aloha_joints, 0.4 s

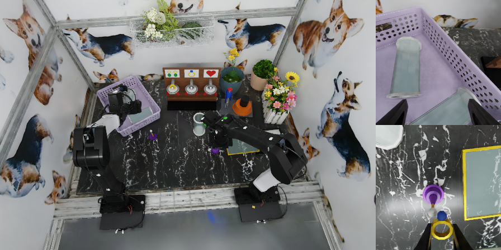R joints 37 84 59 -59 6 42, 223 -157 91, 14 -3 -99, -6 -100 3, 25. L joints 0 103 61 5 11 -4, 491 270 117, 78 -18 -60, -11 -98 16, 74. Camera -197 1 977, 52 -1 -85, -6 -100 -2
[-0.002, 1.792, 1.061, 0.079, 0.186, -0.063, 0.80, 0.640, 1.473, 1.030, -1.023, 0.107, 0.729, 0.27]

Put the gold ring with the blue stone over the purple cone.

[0.118, 2.033, 1.236, 0.182, 0.240, -0.107, 0.80, 0.655, 1.493, 1.072, -1.007, 0.150, 0.815, 0.14]
